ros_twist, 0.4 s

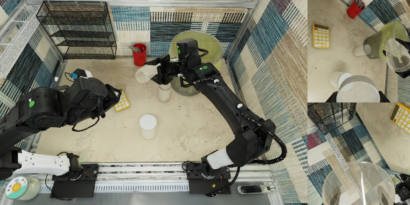R 334 -33 333, 34 85 -41, -52 -19 -84, 52. L 188 89 359, 68 -34 -65, 21 -76 62, 55. Camera -129 -45 842, 52 -1 -85, -1 -100 1

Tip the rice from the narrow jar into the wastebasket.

right_twist: {linear: {x: -0.067, y: 0.080, z: -0.065}, angular: {x: 0.05, y: 0.45, z: 0.04}}
right_gripper: {position: 0.011}
left_twist: {linear: {x: 0.000, y: 0.000, z: 0.000}, angular: {x: 0.00, y: 0.00, z: 0.00}}
left_gripper: {position: 0.015}
